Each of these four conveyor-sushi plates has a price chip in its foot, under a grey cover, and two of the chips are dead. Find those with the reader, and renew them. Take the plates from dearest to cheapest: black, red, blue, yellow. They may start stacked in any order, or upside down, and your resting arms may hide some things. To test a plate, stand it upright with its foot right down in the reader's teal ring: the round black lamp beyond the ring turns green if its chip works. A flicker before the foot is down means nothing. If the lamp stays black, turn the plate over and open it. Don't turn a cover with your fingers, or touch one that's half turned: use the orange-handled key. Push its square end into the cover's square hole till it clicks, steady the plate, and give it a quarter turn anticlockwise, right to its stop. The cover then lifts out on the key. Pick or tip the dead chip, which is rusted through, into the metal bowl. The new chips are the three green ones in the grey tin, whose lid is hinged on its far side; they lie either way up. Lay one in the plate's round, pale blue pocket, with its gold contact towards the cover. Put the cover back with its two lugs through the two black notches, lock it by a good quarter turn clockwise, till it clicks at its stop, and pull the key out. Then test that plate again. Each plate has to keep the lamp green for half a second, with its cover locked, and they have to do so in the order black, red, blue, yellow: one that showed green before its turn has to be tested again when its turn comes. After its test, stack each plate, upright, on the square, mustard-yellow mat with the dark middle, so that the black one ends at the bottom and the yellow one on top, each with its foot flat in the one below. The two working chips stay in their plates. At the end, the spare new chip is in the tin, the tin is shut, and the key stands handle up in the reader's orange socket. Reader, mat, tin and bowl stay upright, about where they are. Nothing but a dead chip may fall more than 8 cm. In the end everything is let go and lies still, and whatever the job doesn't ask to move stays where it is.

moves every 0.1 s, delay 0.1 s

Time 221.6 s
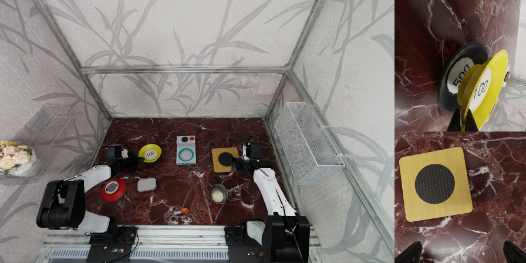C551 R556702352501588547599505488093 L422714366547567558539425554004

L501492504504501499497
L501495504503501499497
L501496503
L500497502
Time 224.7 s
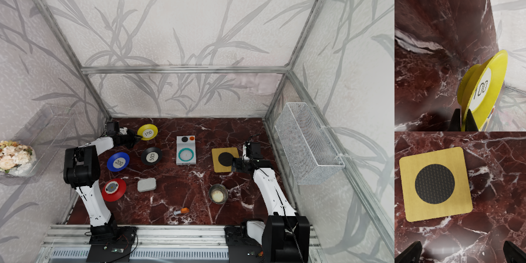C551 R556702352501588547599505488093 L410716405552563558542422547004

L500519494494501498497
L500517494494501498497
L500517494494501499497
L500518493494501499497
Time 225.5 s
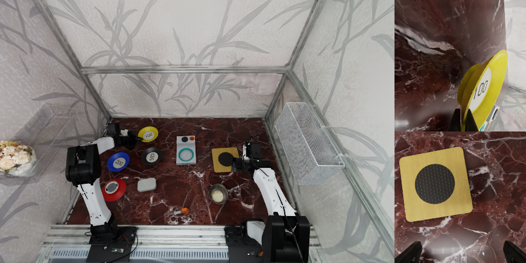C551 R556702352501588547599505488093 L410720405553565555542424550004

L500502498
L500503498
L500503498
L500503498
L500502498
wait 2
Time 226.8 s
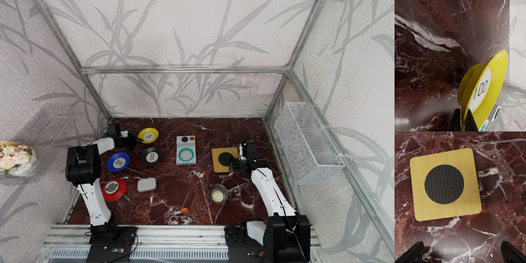C551 R547702353496587549599509492083 L410723403553566554541425551004

R462511504502510511495 L499505502
R475511502501510508500 L500502502
R475510503501511508489 L500502503
R472509505502511509489 L500503503
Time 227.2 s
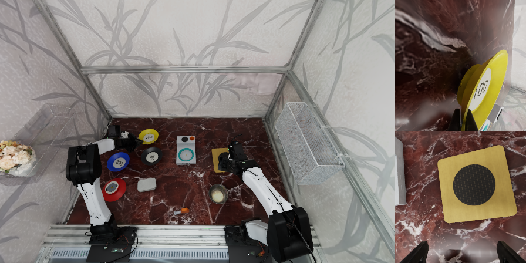C551 R535703354489585551597519488074 L410724403553566554541425551004

R464510505502510510494 L500504503
R473509505502510508500 L500503502
R474509506501510509490 L500503502
R471509506501511510490 L500503502
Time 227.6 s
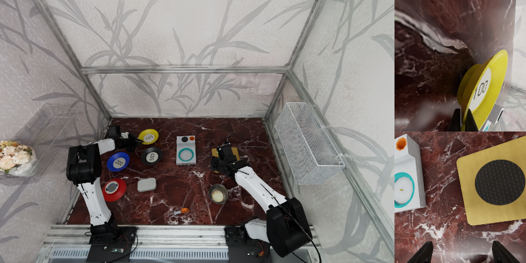C551 R521705356483583553594529484061 L410725403553565554541425551004

R464509507501510511494 L500504502
R471506506501509509500 L500504502
R472503509501509510490 L500504502
R468500512502509511490 L501504502
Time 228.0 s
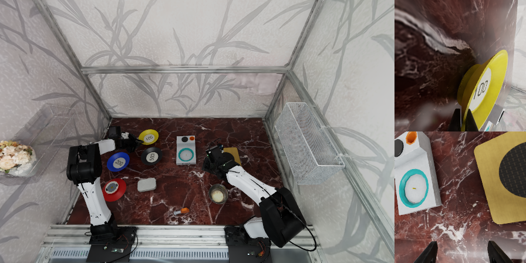C551 R511709355479583551591536480054 L410726403553566554541425551004

R460499513502509513494 L501504502
R468498512502508511500 L501504502
R468498512502508512490 L500505502
R466498513502509512490 L500506502
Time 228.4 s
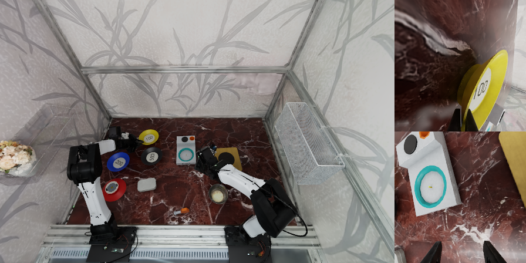C551 R500710357472581552586545476044 L410726403553565554541424550004

R458500512501508513494 L500507501
R467499510501507511500 L500507501
R468499511501507512493 L500507500
R465498512500508513494 L500507499
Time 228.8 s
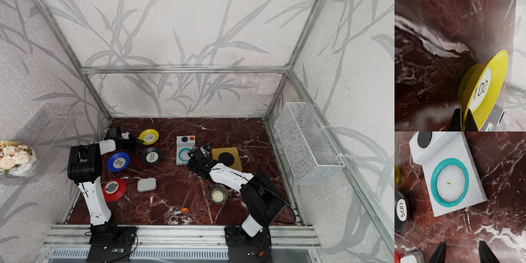C551 R488712358466578552580553473036 L410726404553564555541423549004

R457500512499507514500 L500507499
R465500510499506512500 L500507499
R466500509497505512492 L500506499
R463500509496505513492 L500506499
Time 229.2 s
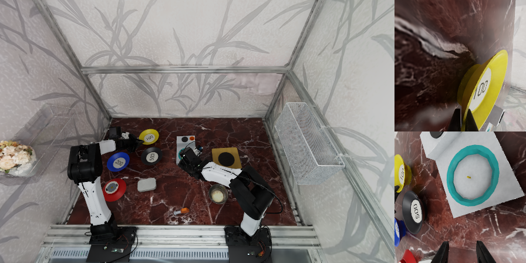C551 R475713361459575552572562468028 L410726404554564555541423549004

R455501508495504514500 L500506498
R463502505496503512500 L500506498
R464503504495503512500 L500505498498499500514
R462503506494504513500 L500503499498499500512
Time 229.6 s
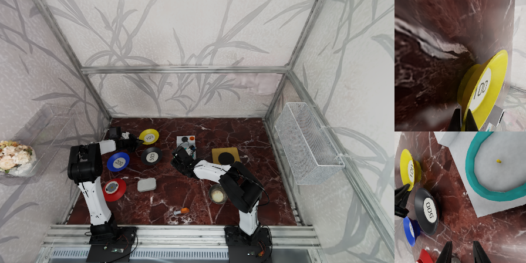C551 R463714363452572550564568463026 L410727404554564555541423549010

R455504507494504515500 L500502499498499500509
R466503504495503512500 L500497500
R470503503495503511500 L500496500
R471502505495503510500 L500496500
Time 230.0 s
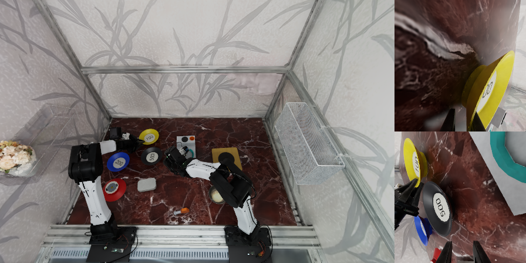C551 R453716364446570547557572459026 L410728404554564555541423550015

R476500506497503508500 L498492497
R486502502498502505500 L495489494
R495503500499501503500 L492486491
R498502501 L490483489
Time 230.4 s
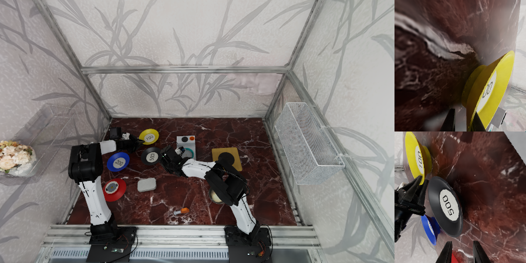C551 R447715365443567547552574457026 L410728404554564555541423550015

R499503502 L488478486
R500504501 L488474486
R500504501 L488466486
R501505500 L488459487
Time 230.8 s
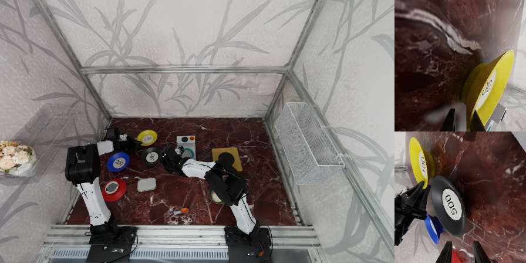C551 R446715365442566547550575457026 L406726400553566553540425553015

R502505500 L491459477502501506500
R502504500 L496462466501500511500
R502503500 L500471470501500510500
R502503500 L499475469500499512500
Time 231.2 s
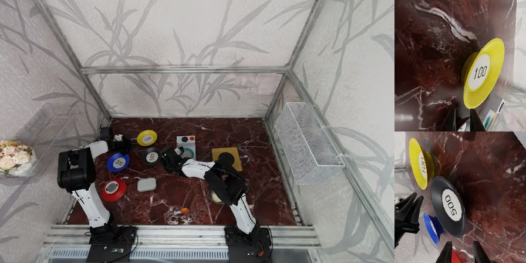C551 R446715365442566547550575457026 L403718391547570553544429555015

R502503500 L498478467499498515500
R502503499 L500479458498498517500
R502502499 L499474456499498518500
R502502500 L497474457500497518500
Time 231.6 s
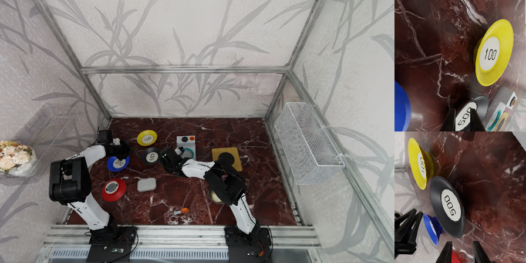C551 R446716365442566547550575457026 L404714380537577551552437558015

L495477456499497518500
L495483465499498515500
L495484466499498516500
L495485466499497516500
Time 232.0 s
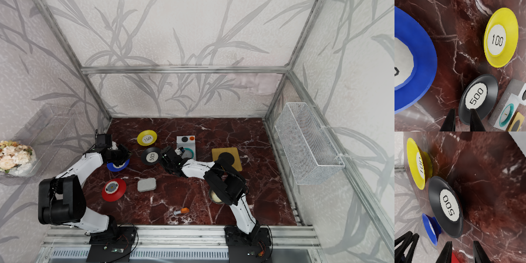C551 R446716365442566547550575456026 L403710369524582551559446560015

L497485465499497515500
L496484469500497514500
L494488478500497510500
L494491481499497509500
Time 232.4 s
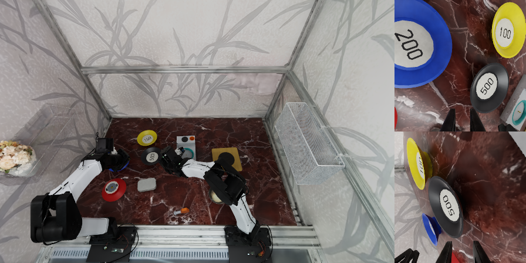C551 R446716365442566547550575456026 L403707359513585551565454561015

L495492483499497507500
L497490484500498507500
L498489485501498506500
L497489487501498505500
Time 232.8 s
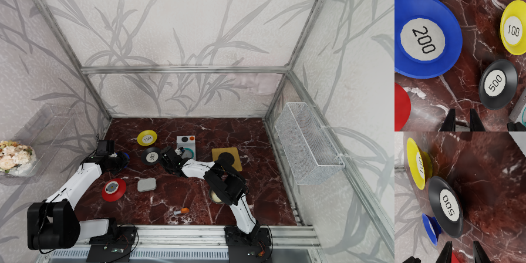C551 R446716365442566547550575456026 L402706356507587549567459562015

L497490487501498505500
L497491487501498505500
L498491488502498505500
L498491491502498503500
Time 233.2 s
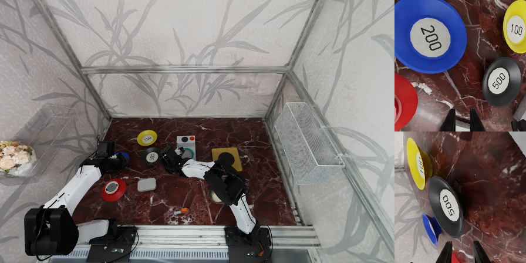C551 R446716365442566547550575456026 L402705352504587548568462563015

L498492494502498502500
L498492496
L499492497
L499493497
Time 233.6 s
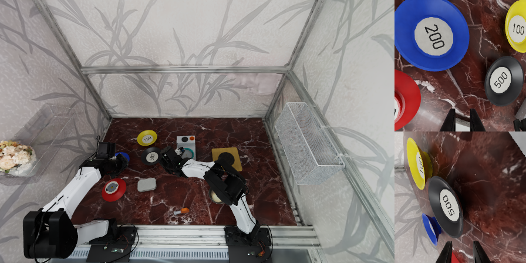C551 R446716365442566547550575456026 L402705352503588548568463563015

L499492497
L499493498
L499496498
hold
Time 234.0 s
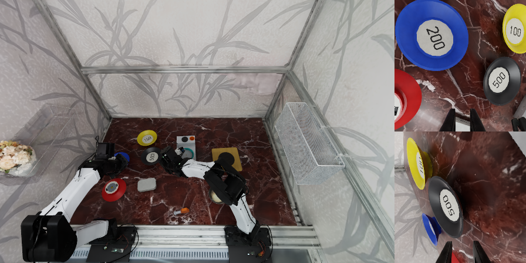C551 R446716365442566547550575456026 L402703351502587550568462563015

hold
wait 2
R495502502500500500493
R491505504500500500493
R490505505
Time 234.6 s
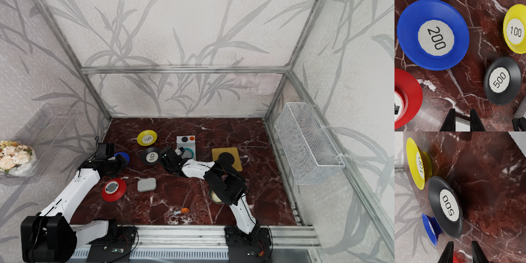C551 R446719365443568546551574456019 L402704351501587550568463563015

R488502507
R487497507
R486495507
R488495505
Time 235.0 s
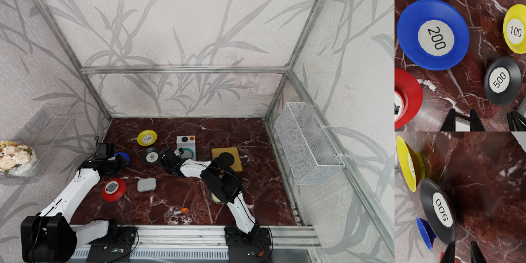C551 R445721366443568546552573455019 L402703351501587550568463563015

R489496505
R489497505
R488497506
R489495505
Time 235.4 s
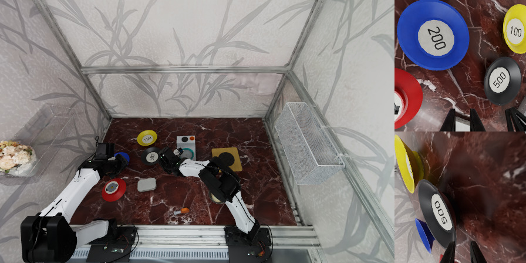C551 R444723367443569546552573455019 L402703351501587550568463563015

R490493504
R491491504502500503500
R491490504502500503500
R491490503502500503500
R491490503502500502500
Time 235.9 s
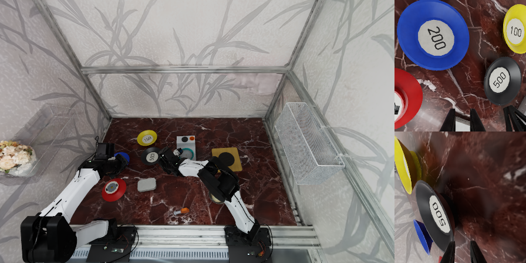C551 R443723368443568546552573455019 L402703351501587550568463563015

R492492502
R495496501
hold
R501503500
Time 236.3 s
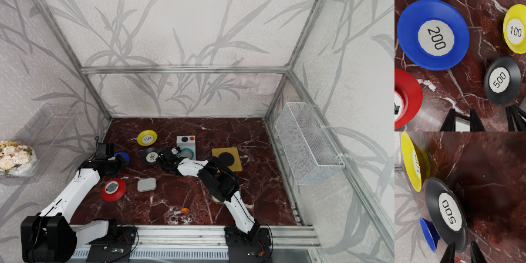C551 R441721368442567547551575457019 L402703351501587550568463563015

R501502500
R501500501
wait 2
R499501501
R498503502
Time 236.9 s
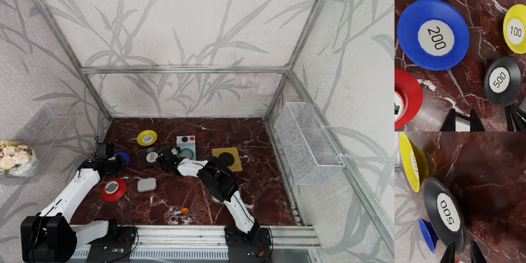C551 R441721368442567547551574457019 L402703351501587550568463563015

R496504503
R496505503
R495505503
R495505503
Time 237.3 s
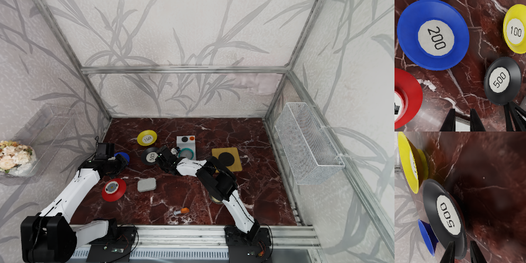C551 R440722369442567547551574457019 L402703351501587550568463563015

R494506504
R495507504
R497505503
R499503501
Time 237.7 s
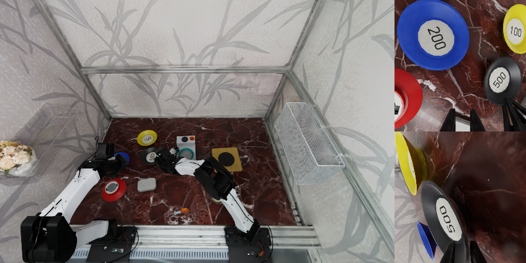C551 R438724371442567547551574457019 L402703351501587550568463563015

hold
hold
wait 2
R500501500500501500488
R501502499500501500488
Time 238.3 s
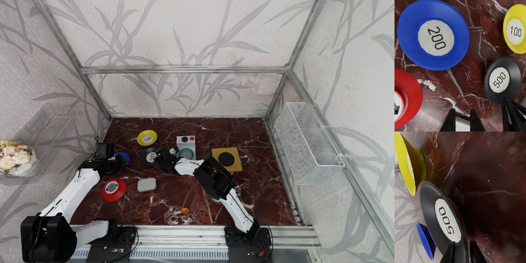C551 R438724371442567547551574457012 L402703351501587550568463563015

R501502499500501500488
R500501499500500500495
hold
hold
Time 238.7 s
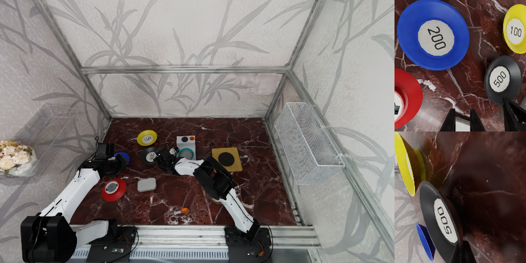C551 R438724371443567547550574456003 L402703351501587550568462563015

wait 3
R498496501
R496490503
R496484503
R497478502
R499470501
R500462500
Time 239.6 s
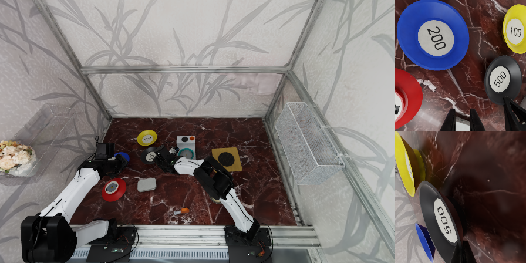C551 R438724371444569546552573455003 L402703351501587550568462563015

R499462500501500503497
R499464501502500503497
R497465502503500504497
R496465503503500505497
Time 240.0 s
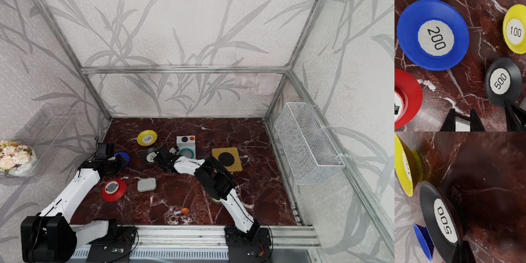C551 R439723370446571545553571453003 L402703351501587550568462563015

R496465503504500505497
R496465503504500505497
R495467504504500505497
R495474504503500505497
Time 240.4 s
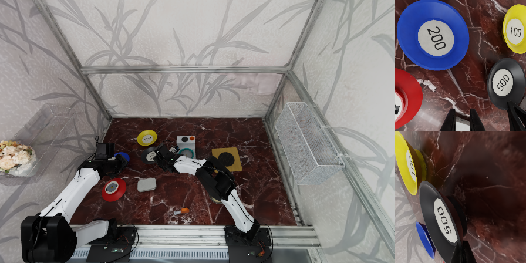C551 R439718370444569546552572454003 L402703351501587550568462563015

R496487503502500503497
hold
R500506500
R500506500
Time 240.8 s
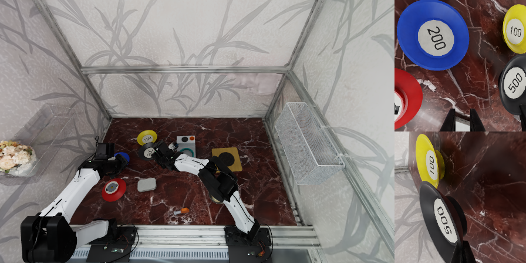C551 R437713371442566548550575456003 L402703351501587550568462563015

R500506500
R500506500
R500506500
R500506500
R500505500
R500505500
R500505500
R500506499
R501506499
R501506499
R501506499
R501506499
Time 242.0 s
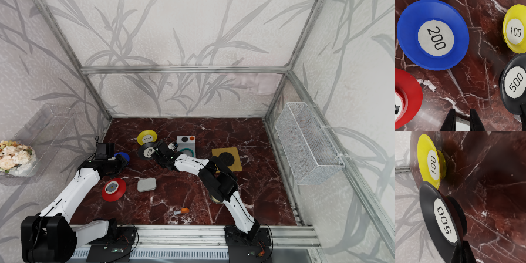C551 R437713371442566548550575456003 L402703351501587550568462563015

R501505499
R501503499
R501501499
hold
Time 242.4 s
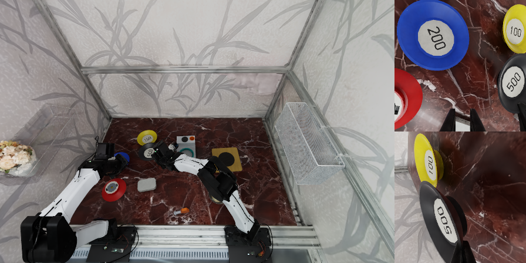C551 R437714371443567547550574456003 L402703351501587550568462563015

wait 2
R513497500
R525493500
R538487501500501500497
R543470506503501502497
R541456512506501504497
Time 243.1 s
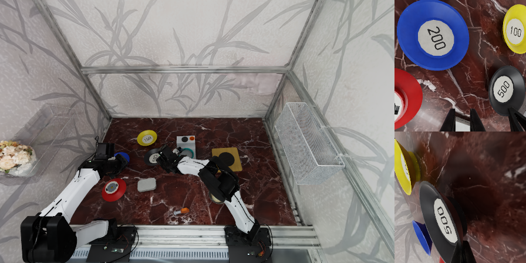C551 R448721367447573543554568451003 L402703351501587550568462563015

R539456513507501505497
R539465509506500504497
R540474506505499503497
R542482505504499502497
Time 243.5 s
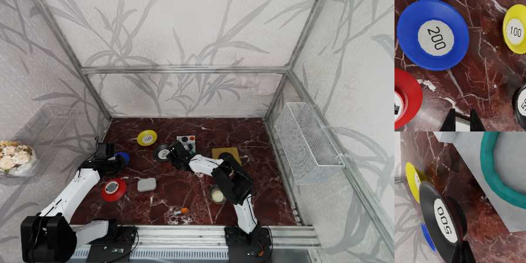C551 R462715369447571547551570451003 L402703351501587550568462563015

R542483506504499503497
R541483506505498503497
R537484506506498504497
R531485506507498504497
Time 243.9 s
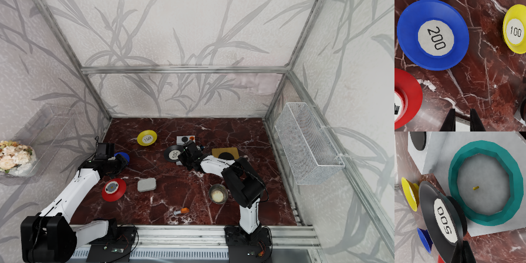C551 R477717370449572547550569448003 L402703351501587550568462563015

R525486505506498504497
R519485505506497503497
R516485505506498503497
R514486504505498502497
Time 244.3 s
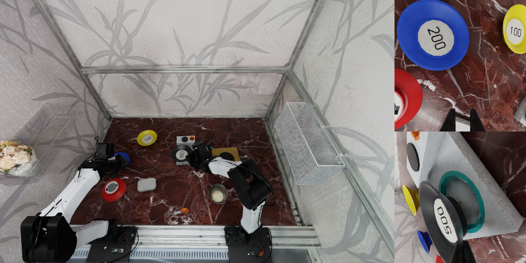C551 R484718370448571548549571449003 L402703351501587550568462563015

R512487504505498502497
R510487504504498502497
R510488504504498502497
R511488503504499502498
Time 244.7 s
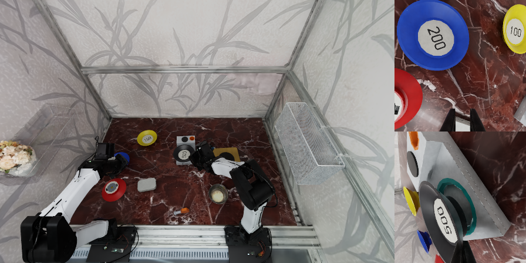C551 R488718371447570548549572450003 L402703351501587550568462563015

R511489503504499501497
R510488503504499501498
R507487503504499501497
R504487502504499501497
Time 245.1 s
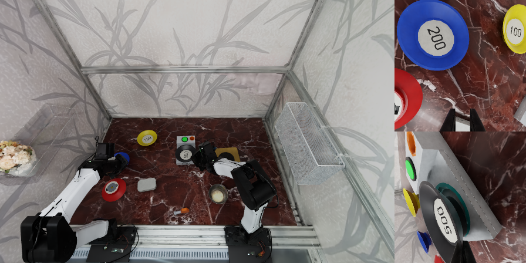C551 R490719371447570549549572450003 L402703351501587550568462563015

R503487502504499501497
R503487502504499501498
R503486502504499501497
R503486502504499501498
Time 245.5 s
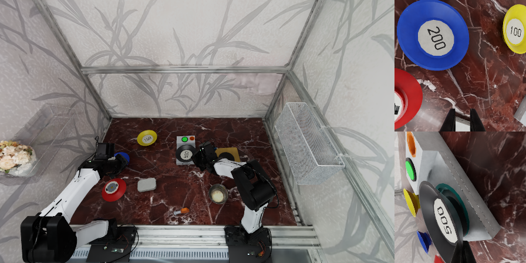C551 R490718370447569549549572451003 L402703351501587550568462563015

R502487503503499501497
R501492502
R500497501
hold
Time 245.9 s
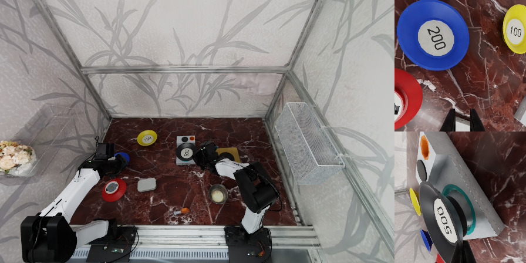C551 R491715371446567551548574453003 L402703351501587550568462563015

hold
hold
hold
R500499502
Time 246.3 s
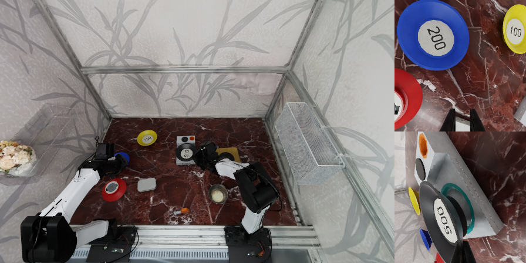C551 R491716371446568550549574453003 L402703351501587550568462563015

R499498502
R499498502
R499498502
R499498502
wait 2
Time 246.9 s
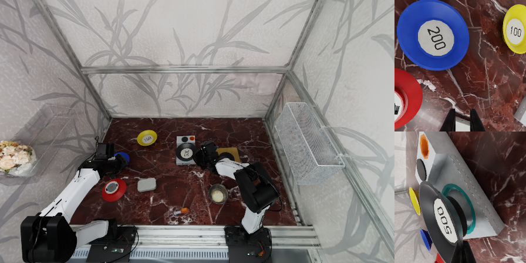C551 R491715371446567550549574453003 L402703351501587550568462563015

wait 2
R499503501
R498505502
R497506504
R496508505
R497509504
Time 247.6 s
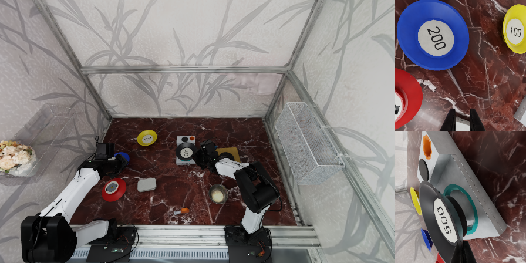C551 R490715372446567551548574454003 L402703351501587550568462563015

R498509502
R498510502
R498511502
R498513501
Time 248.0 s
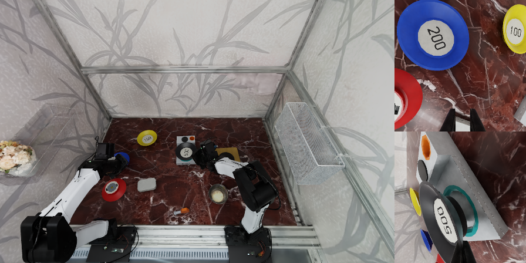C551 R490716372446567550549574453003 L402703351501587550568462563015

R498514501
R499515501
R499516500
R499518499
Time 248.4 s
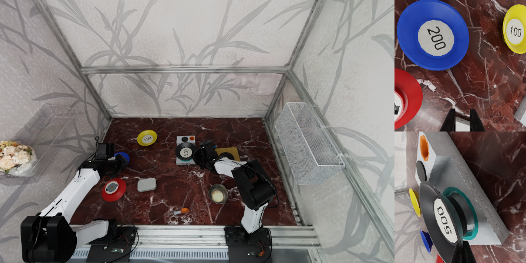C551 R489717373446567551548574454003 L402703351501587550568462563015

R500519498
R500517497
R501516496
R500514496498500500514
